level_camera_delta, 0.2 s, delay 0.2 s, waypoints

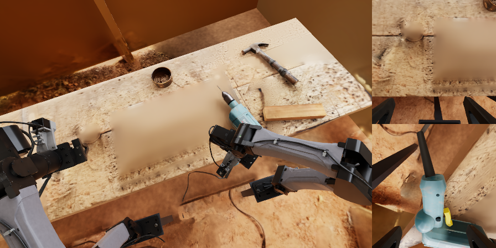R 132 764 189, 12 99 12, -74 0 67, 82. L -410 536 145, -13 88 45, 95 -2 32, 92. Camera 855, -9 92 39, 99 10 0

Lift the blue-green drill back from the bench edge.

R505525505500501500499
